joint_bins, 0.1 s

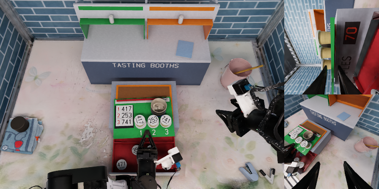R joints -7 56 62 -54 -30 -30, 266 -250 261, 63 44 -64, 57 -82 0, 57. L joints -81 117 38 78 -80 90, 218 -14 129, 100 -2 0, 0 0 -100, 27. Camera 2 -4 867, 45 1 -89, 1 -100 -1

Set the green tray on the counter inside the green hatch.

128 128 128 128 128 128 157 128 128 128 128 128 128 0
